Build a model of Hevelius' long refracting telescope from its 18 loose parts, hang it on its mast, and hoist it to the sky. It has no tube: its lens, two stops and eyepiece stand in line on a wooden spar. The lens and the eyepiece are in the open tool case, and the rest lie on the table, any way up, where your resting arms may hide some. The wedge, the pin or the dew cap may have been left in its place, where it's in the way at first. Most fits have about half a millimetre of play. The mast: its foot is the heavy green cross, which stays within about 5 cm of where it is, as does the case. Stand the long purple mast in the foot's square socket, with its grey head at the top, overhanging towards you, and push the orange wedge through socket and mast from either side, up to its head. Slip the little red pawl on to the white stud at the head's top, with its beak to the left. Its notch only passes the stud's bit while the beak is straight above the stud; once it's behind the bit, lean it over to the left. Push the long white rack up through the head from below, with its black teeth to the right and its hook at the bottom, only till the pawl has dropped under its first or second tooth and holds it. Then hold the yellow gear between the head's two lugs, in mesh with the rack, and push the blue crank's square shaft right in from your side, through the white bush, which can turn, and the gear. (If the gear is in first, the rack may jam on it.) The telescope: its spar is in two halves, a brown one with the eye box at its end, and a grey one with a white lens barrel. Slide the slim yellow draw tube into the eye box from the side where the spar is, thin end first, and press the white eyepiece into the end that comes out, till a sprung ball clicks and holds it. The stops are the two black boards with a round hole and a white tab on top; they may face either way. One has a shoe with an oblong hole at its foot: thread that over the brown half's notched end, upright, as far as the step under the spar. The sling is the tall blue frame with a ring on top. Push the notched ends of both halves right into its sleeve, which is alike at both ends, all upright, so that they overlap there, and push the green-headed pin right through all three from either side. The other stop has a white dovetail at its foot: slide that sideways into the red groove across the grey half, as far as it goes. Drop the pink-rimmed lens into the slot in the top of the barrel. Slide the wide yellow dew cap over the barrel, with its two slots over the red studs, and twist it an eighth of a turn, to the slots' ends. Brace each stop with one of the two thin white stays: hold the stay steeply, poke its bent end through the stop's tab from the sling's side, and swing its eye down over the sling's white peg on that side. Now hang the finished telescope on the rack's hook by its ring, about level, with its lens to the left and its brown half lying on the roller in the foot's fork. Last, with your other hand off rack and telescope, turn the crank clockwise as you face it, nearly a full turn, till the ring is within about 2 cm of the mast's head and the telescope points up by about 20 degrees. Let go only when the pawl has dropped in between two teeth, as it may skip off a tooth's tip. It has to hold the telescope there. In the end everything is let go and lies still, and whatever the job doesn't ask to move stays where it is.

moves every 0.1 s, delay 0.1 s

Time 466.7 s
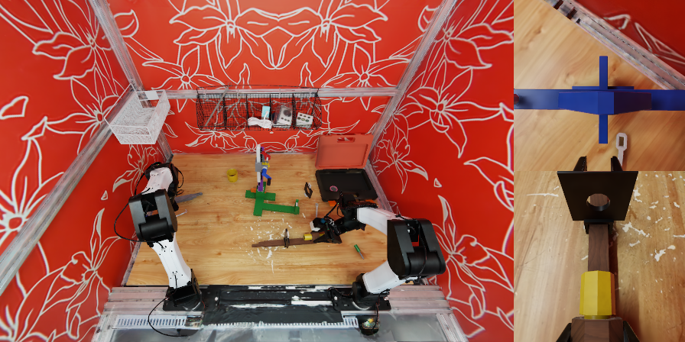C550 R557710339428569492491502600032 L398703354464588468438503579019

R500503499 L489514498501501502500
R500503499 L490511502502501503500
R500503499 L491510502502501502500
R500503499 L492511500
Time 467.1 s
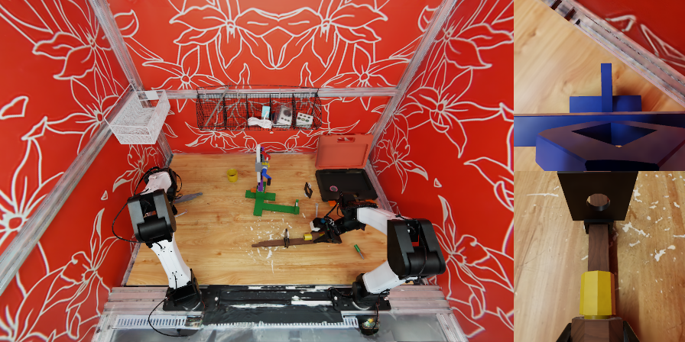C550 R557710339428569492491502600032 L396707353463588469438502579019

R500503499 L492510499
R500503499 L493510499
R500503499 L493510499
R500503499 L494511499
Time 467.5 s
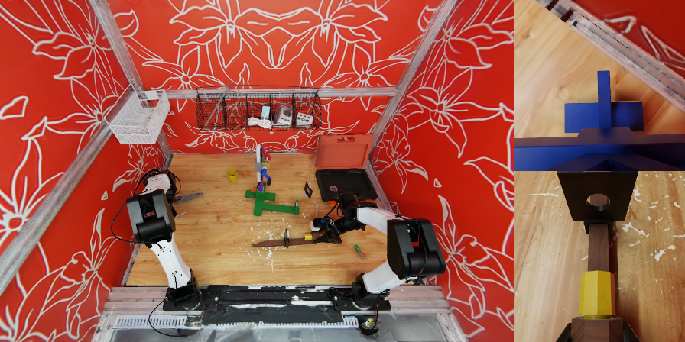C550 R557710339428569492491502600032 L394709351462587468438502579019

R500503499 L496512501
R500503499 L498512503
R500503499 L500511504503500498500
R500503499 L502511505503500497500
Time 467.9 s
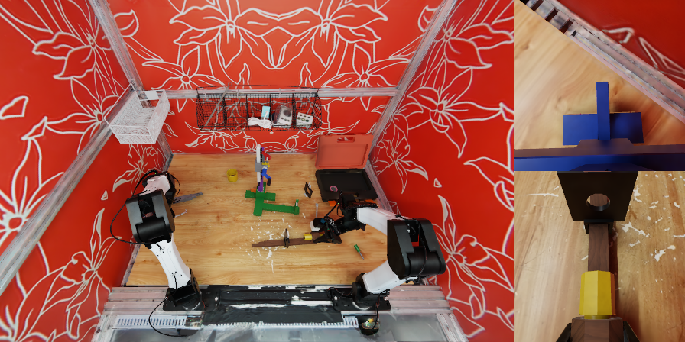C550 R557710339428569492491502600032 L392709350460585467438501579019

R500503499 L502511505503500497500
R500503499 L503511505503500496500
R500503499 L503511505503500496500
R500503499 L503511505502500496500
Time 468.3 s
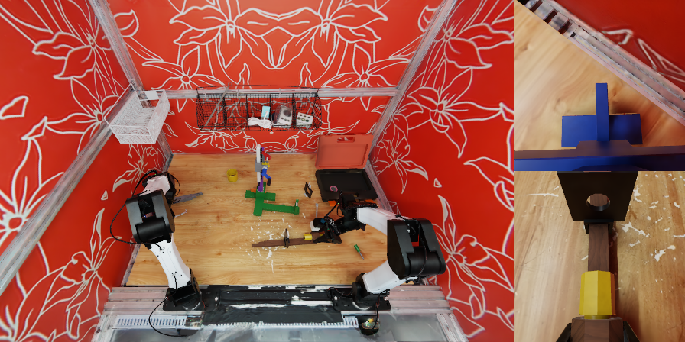C550 R557710339428569492491502600032 L392709350459585468439500579019

R500503499 L503510505502500496500
R500503499 L504510504502500496500
R500503499 L504510504502501496500
R500503499 L504510504502501496500
R500503499 L504510504501500496500
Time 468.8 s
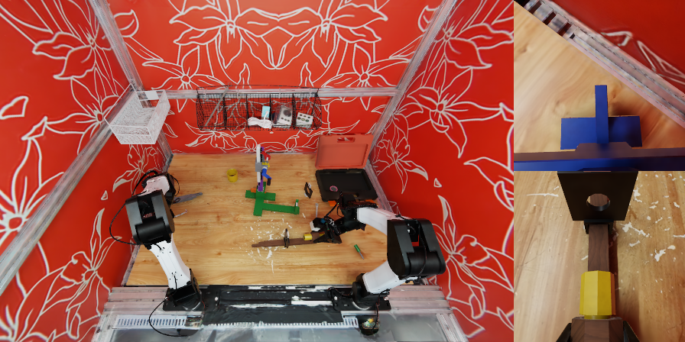C550 R557710339428569492491502600032 L391709350459585468439500579019

R500503499 L504510504501500496500
R500503499 L505510504501500496500
R500503499 L505510504501500496500
R500503499 L505510504501500496500
R500503499 L504510505501500496500
R500503499 L505510504501500496500
R500503499 L505510504501500496500
R500503499 L509502508501500496500
R500503499 L513495511501501496500
R500503499 L516487515502501496500
R500503499 L517480514
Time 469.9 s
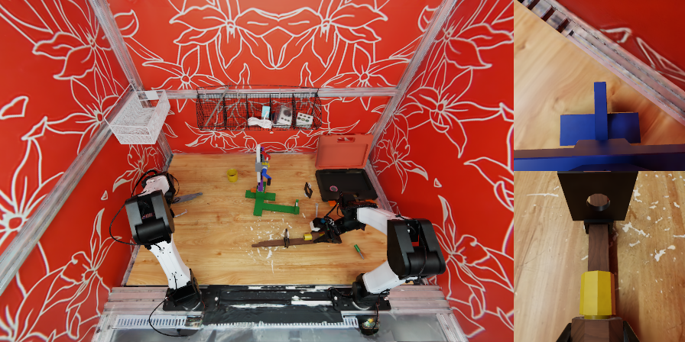C550 R557710339428569492491502600032 L393708352461588471439499579019

R500503499 L517476509
R500503499 L515474502496499500500
R500503499 L510481496494498501500
R500503499 L506487493494498501500
